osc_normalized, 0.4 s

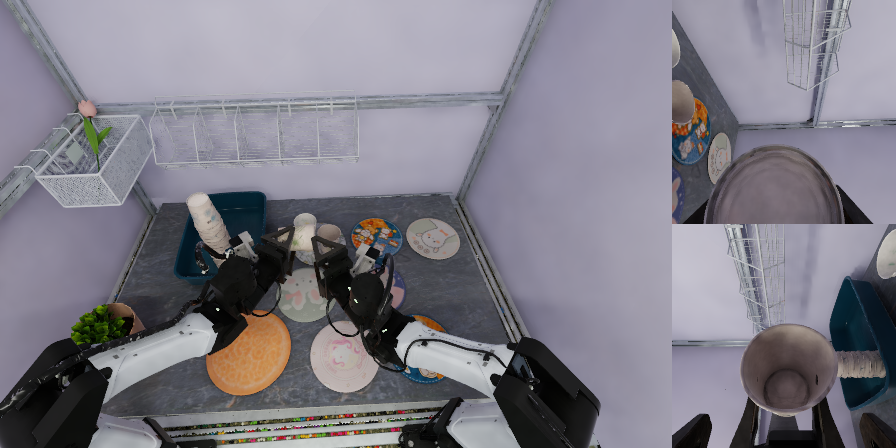R 337 -34 258, 86 51 0, 0 -1 -100, 92. L 385 27 256, 86 -50 -2, 0 -4 100, 59. Camera -63 -49 818, 65 -4 -76, -6 -100 0

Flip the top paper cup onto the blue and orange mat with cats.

[0.000, -0.001, 0.004, 0.005, -0.005, -0.002, -0.99, 0.006, 0.014, 0.008, 0.005, 0.004, 0.004, -0.03]
